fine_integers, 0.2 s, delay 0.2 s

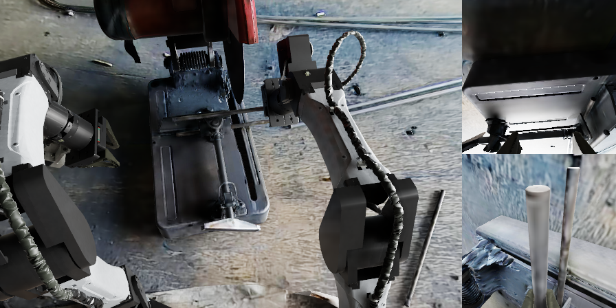R 496 100 141, 40 39 -83, -73 -42 -54, 10. L 238 348 180, 26 -29 -92, 86 50 8, 40. Camera -3 3 742, 49 19 -85, 36 -93 0
49609,9975,14149,-22508,12383,-2233,981,23760,34768,17956,13909,23854,-1706,4010

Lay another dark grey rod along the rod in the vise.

49951,10347,12024,-22825,12512,-1984,0,23762,34756,17956,13908,23849,-1731,3966
